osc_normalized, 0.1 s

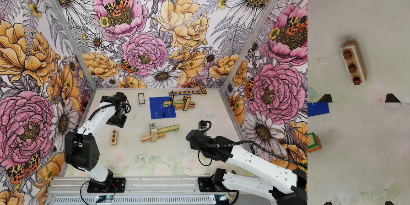R 196 -197 166, 64 -8 -76, -12 -99 0, 54. L 299 272 142, 10 17 -98, -19 -96 -18, 54. Camera -124 54 866, 64 -1 -77, -1 -100 1

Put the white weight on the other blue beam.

[0.000, 0.002, -0.001, 0.000, 0.000, 0.000, -0.17, -0.079, 0.035, -0.098, -0.073, 0.038, 0.074, -0.19]
